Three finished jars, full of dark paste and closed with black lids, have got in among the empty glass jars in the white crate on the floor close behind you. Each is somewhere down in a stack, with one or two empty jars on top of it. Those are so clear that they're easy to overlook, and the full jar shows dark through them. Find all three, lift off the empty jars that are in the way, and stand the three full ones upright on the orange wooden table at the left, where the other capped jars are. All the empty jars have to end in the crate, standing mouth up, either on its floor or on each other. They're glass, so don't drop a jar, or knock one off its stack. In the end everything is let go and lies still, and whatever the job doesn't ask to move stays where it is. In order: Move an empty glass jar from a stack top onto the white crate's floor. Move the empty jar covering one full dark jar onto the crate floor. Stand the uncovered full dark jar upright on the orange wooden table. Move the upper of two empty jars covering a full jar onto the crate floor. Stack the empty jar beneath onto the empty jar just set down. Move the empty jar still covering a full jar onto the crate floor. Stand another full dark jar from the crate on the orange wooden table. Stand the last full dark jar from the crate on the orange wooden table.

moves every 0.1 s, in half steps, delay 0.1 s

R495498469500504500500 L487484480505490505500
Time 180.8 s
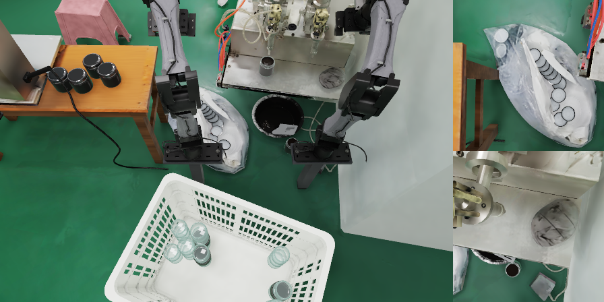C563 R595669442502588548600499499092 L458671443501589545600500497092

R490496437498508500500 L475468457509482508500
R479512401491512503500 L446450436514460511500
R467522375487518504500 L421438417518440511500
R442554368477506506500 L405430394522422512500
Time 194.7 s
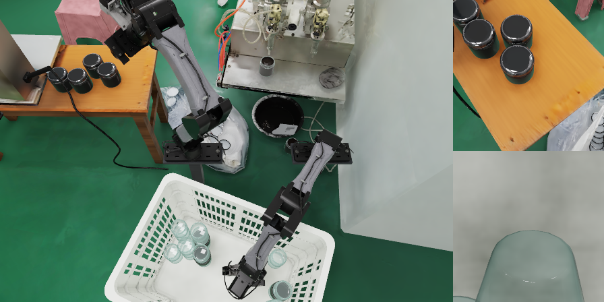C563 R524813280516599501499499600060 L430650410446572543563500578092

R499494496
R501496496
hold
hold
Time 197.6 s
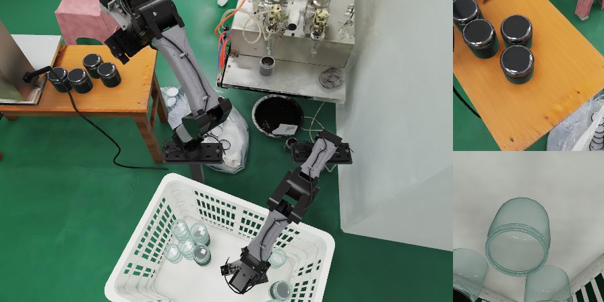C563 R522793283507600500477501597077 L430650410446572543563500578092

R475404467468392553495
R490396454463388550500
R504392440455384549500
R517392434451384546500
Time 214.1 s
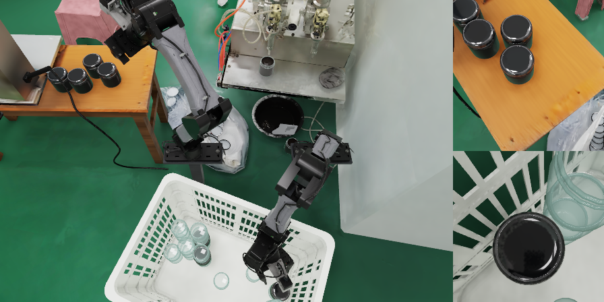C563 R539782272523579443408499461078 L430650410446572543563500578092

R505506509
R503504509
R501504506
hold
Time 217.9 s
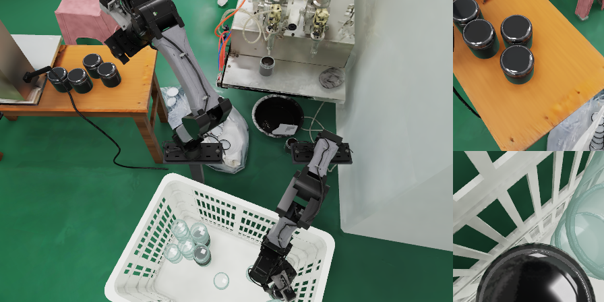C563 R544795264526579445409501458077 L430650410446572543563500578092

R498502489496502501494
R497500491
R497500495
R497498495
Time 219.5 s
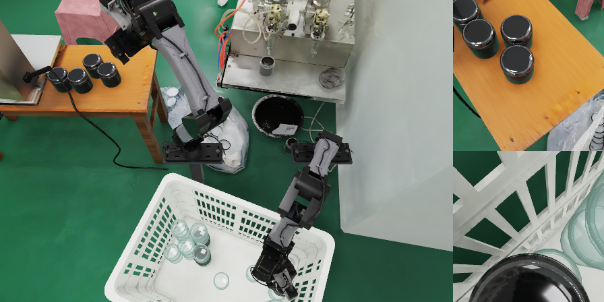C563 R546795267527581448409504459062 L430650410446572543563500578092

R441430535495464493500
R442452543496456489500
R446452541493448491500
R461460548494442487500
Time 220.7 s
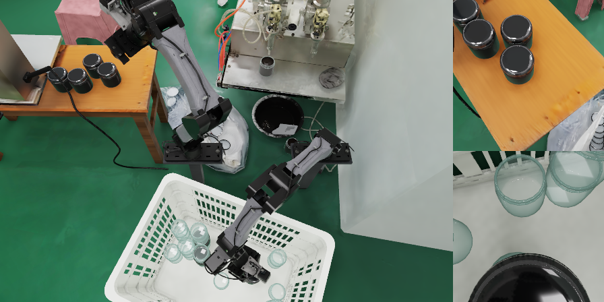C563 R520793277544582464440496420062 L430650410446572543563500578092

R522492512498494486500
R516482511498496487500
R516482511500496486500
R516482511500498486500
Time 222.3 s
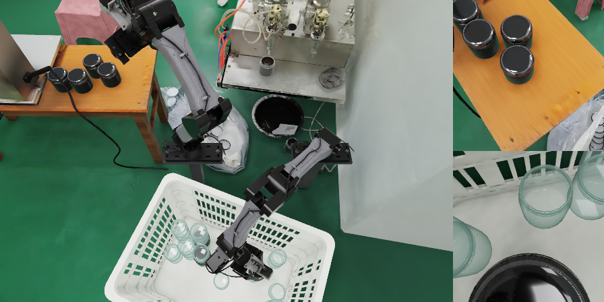C563 R524794279551579466443501418062 L430650410446572543563500578092

R496498497
R496498497
R496498499
R496498497
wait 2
R498504500 L511506516502510498500
R498508500 L525512533504522499500
R498510500500500500530 L555536546501542494500
R500514500500500500530 L583554551498556489500
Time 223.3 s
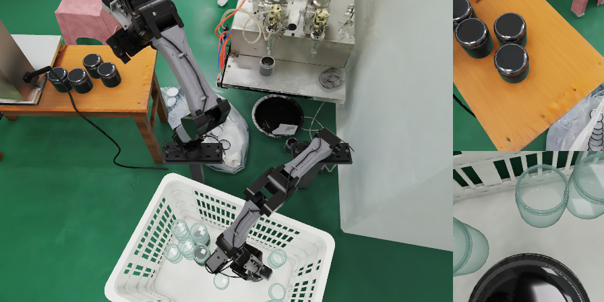C563 R523794278551579465443500418067 L431652412449574545567500575092

R503516505502500500518 L609570539488572486500
R506522511 L622578525481582482500
R508524514506500499500 L623580507474586483500
R509526516506500499500 L623580493470590485500
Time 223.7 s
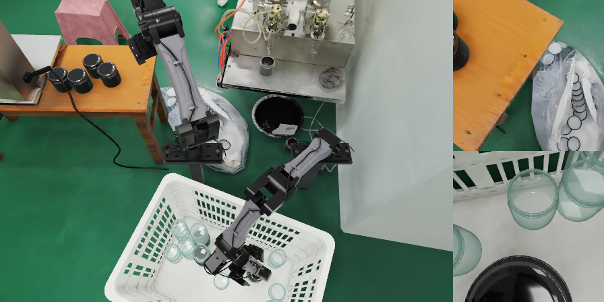C563 R523793277550578463443498418091 L447663418473580553589500546092

R498496514506500501500 L624580473467594490500
R486466512504500503500 L623578458465596494500
R476450520 L622576442466600498500
R465434524503498505500 L615574431467602502500
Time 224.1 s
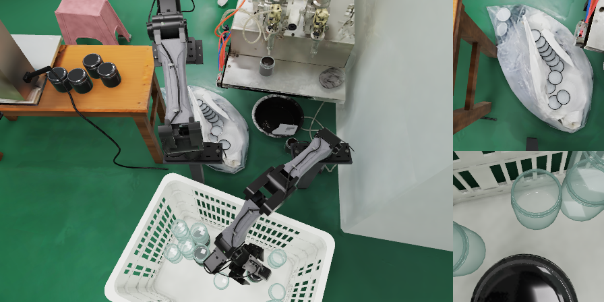C563 R523792278552578464442500418091 L465675417500589546600501499092

R488420520503488507500 L608572417470602507500
R520414516507478507500 L599568409474602510500
R559392508508464510500 L587562407480598509500
R592378508510452510500 L578560410486594510500
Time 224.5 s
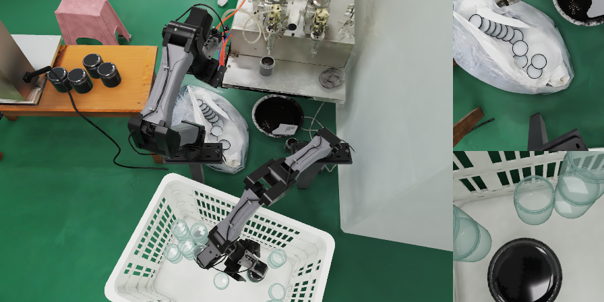C563 R519780280552577464444498417091 L484685408518594530583502445092

R618366510513450508500 L567556408490588508500
R625360515513452508500 L562552409493586505500
R625362526513460506500 L554548410498582502500
R622364531511466504500 L550546409500580500500
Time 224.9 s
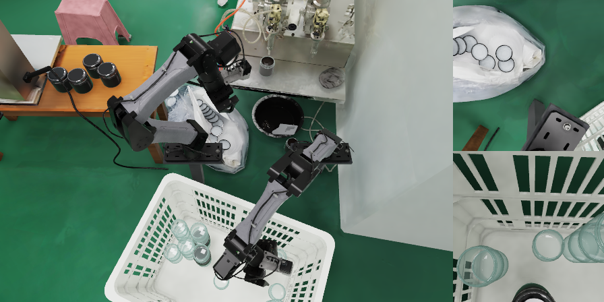C563 R535756276556579474464495407091 L496694392525596512543501410092

R624374536510468502500 L545546402501580496500
R627382538510468502500 L543544402501578494500
R638398546510470500500 L541552389499580496500
R647410552508470499500 L543558378496582499500
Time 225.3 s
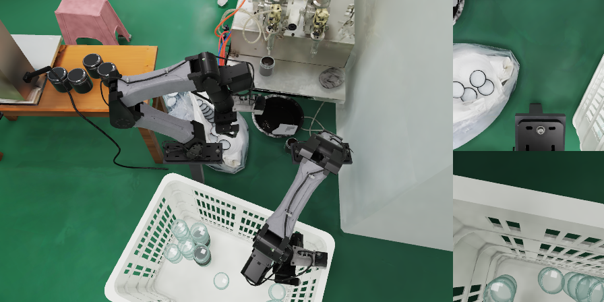C563 R553733277559579482479493402091 L504702375528596498492500400092

R651426554509480497500 L537560358494588497500
R645436551507490497500 L534562348491590492500
R618462547511498498500 L527562332488596490500
R593482538514502500500 L523560321484598487500
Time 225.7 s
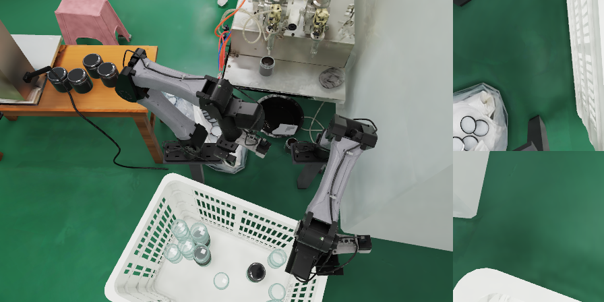C563 R577719284562578490493492401091 L508712353523596484443500418092

R557504524514502502500 L524562315482600489500
R536518516514502502500 L524564315481600491500
R517520509510502504500 L524576328485598495500
R509518508507502505500 L522578335485596495500
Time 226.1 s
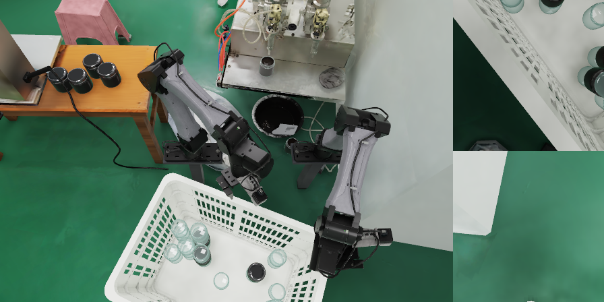C563 R586716287563578494493497400091 L510725327511596473410498456092

R507518507505502505500 L533580345487592496500
R507518507505500505500 L540580353487588496500
R507516505503500505500 L543594367490584496500
R507516505 L540608383496580497500
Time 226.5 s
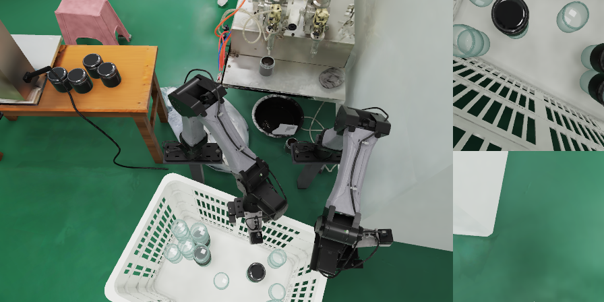C563 R586716287563577494492499400091 L516742306497596472400496497092

R504514503 L538626399501574496500
R498508498 L536638411503568494500
R495504495497500506500 L520638430503554496500
R494502497 L507632446504540499500
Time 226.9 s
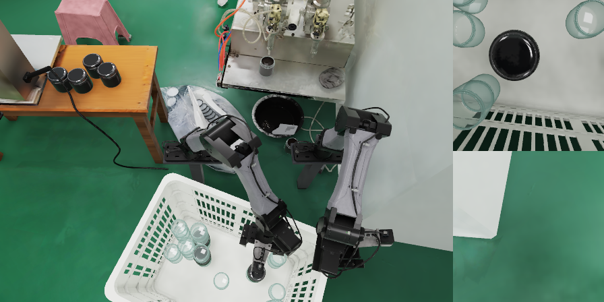C563 R588718288563578496492501400091 L524763291491597476405498530092

R496502501 L498594465502524498500
R498500502 L498560473500514498500
L501528482498508498500
L505514485
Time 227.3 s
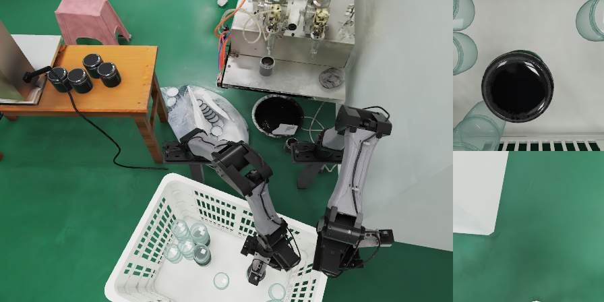C563 R587718288561579495492500400091 L525778285489597478409499541092

L499514494
L492518501
L489522506505502505500
L486524508505502505500
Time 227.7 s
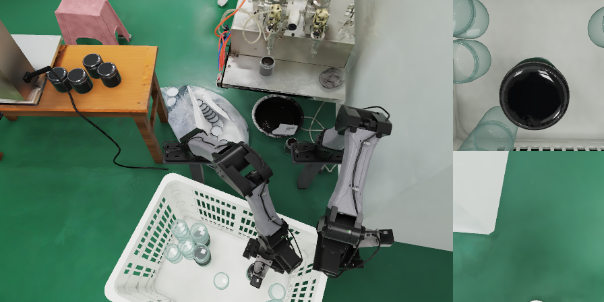C563 R587718288561579495493500400091 L527777283491597475409503542092

L486522508505502505500
L489516506505502505500
L489512504503502505500
L489510504503502505500
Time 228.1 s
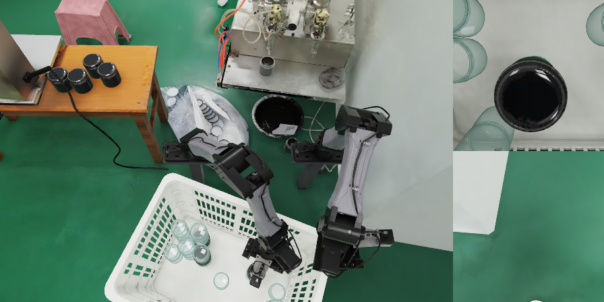C563 R587718288561579495493500400091 L526779283491597476409502542092

L491510505
L491506503
L494502501
L496500501
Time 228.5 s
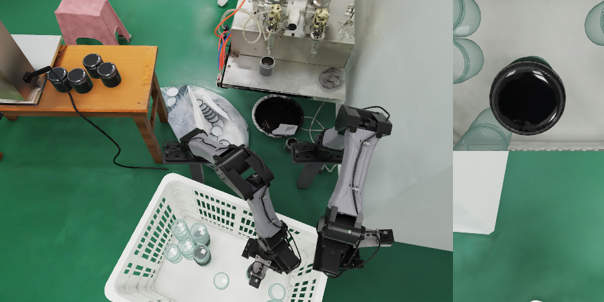C563 R587718288561579495493500400091 L526780283490597477409501542092

L496500501
L495500503
L495500505
L495502505
L495500505
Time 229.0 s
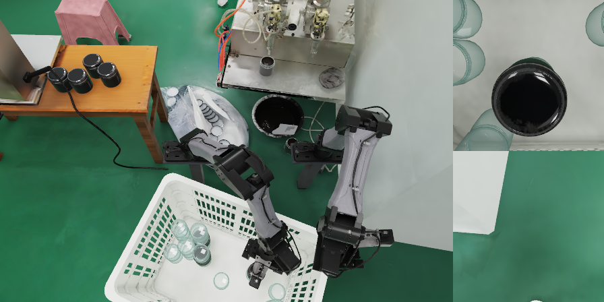C563 R587718288561579495493500400091 L526780283490597477410501543092

L495500503
L495500503
hold
hold
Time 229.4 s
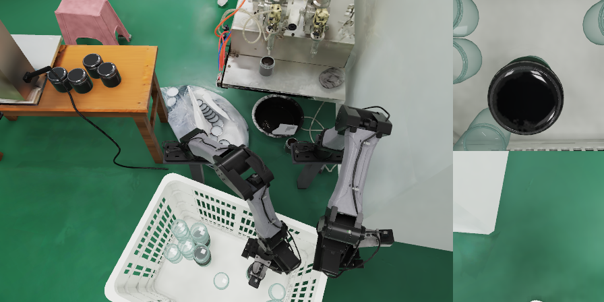C563 R587718288561579495493500400091 L525780283490597478410500543092

hold
L499508496
L499516492
L500526486498500500500
L501530480
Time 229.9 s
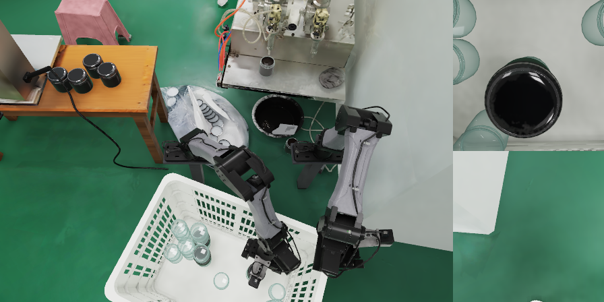C563 R587718288561579495493500400091 L525781283489597478410499543092

L502532476
L505530470495500495500
L507522471493500495500
L511516473493498495500
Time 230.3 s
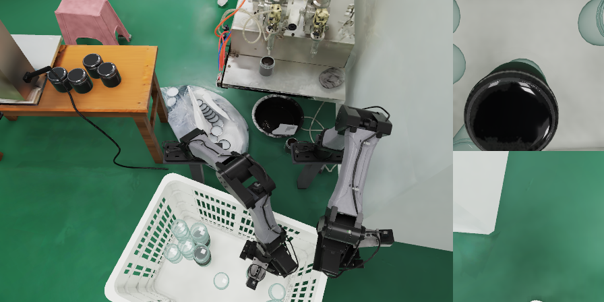C563 R587718288561579495493500400091 L523787283486597480410496544092

L512506476493498495500
L514502478493498495500
L512500478493496495500
L512500480493496495500
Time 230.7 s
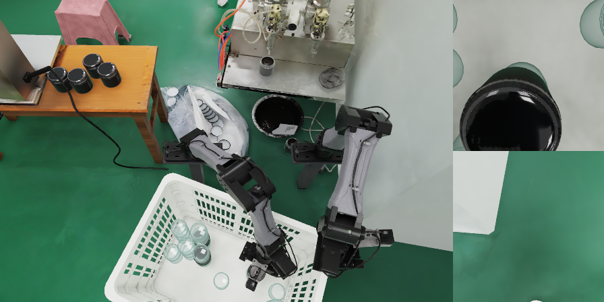C563 R587718288561579495493500400091 L523789282486597480410496544092

L511500482493496495500
L511500482493496495500
L509500483495498495500
L506500489
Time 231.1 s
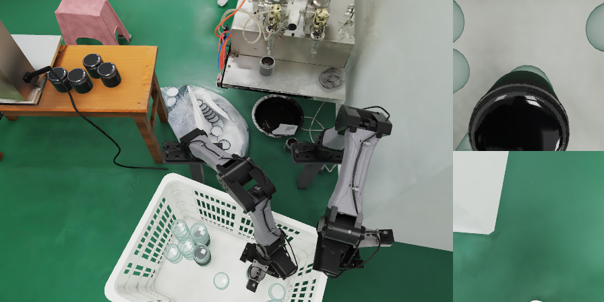C563 R587718288561579495493500400091 L524789281488597478410498544092

L503500494
hold
hold
hold
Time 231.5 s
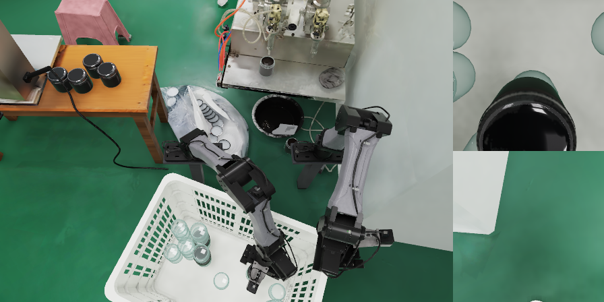C563 R587718288561579495493500400091 L524789280489597477410500543092

hold
L502512500
L505526497501500496500
L501536494
L499542496
L499530494503500496495
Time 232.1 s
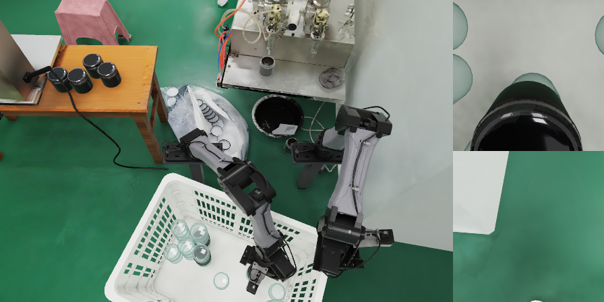C563 R587718288561579495493500400091 L524793279488597477410500544092

L503520492501498496495
L507510493501498496490
L509504495501498496490
L508504499501500496490
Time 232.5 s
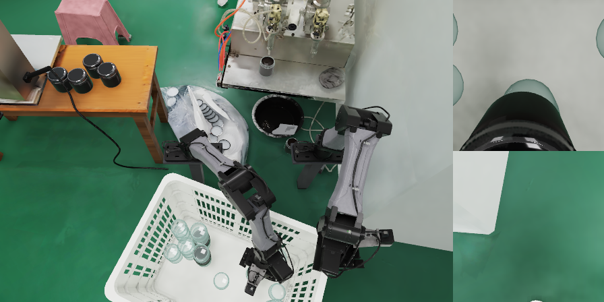C563 R587718288561579495493500400091 L523796278488597477410499543081

L506504503503500496492
L506506503503500496490
L506506503503500496490
L504506503503500496490
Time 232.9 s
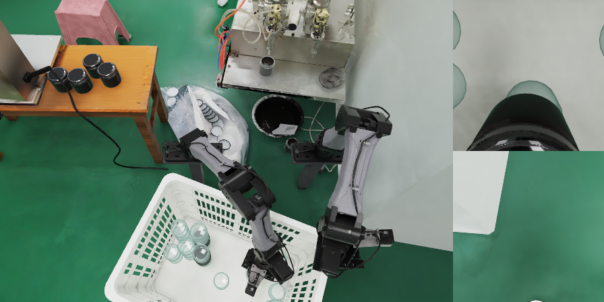C563 R587718288561579495493500400091 L523797278489597477410499543067

L504504503503500496490
L504504503502500498490
L503506505502500498490
L506476499501500496495
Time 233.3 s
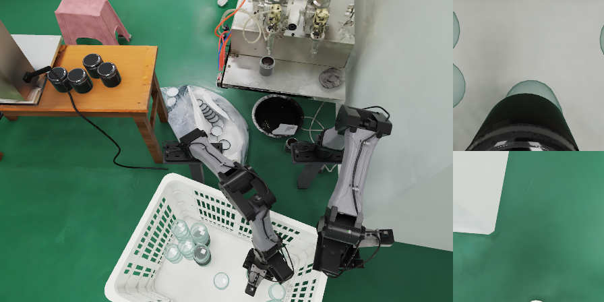C563 R587718288561579495493500400091 L523797278489597477410500543062

L509446493499500496495
L507422497501500496495
L504396501501498496505
L499350508501494496500
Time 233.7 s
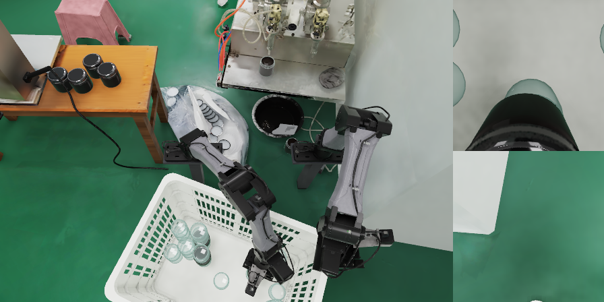C563 R587718288561579495493500400091 L523796279489597479410499543062

L494312511497490495500
L486286522496482497500
L477282537496476497500
L471292564500468500500
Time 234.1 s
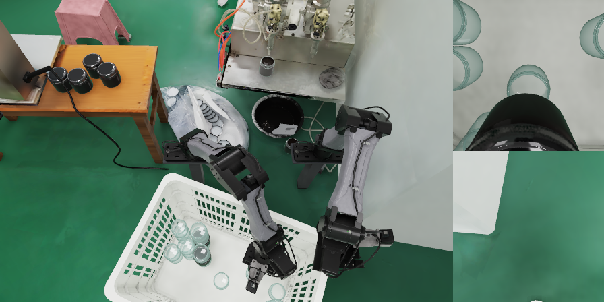C563 R587718288561579495493500400091 L523773280492597477408501538062

L465304587504460503500
L459318607505454505500
L456326616505450505500
R479504492496508501495 L453336632506446503500
